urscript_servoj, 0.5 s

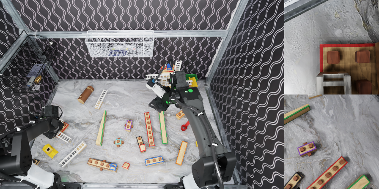R joints 11 87 91 -58 -28 -36, 360 -159 280, 41 56 -72, 81 -58 2, 70. L joints 17 93 47 -23 -22 -46, 309 431 42, 25 45 -86, 88 -47 1, 31. Camera -101 -108 914, 62 1 -79, 1 -100 -1
servoj([0.1916, 1.5226, 1.5939, -1.0103, -0.4861, -0.6205]) # right
rq_move(67) # right
servoj([0.3047, 1.6155, 0.8167, -0.4025, -0.3887, -0.7990]) # left
rq_move(171) # left

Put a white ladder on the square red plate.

servoj([0.3090, 1.6691, 0.8690, -0.5116, -0.3603, -0.8470]) # left
rq_move(255) # left
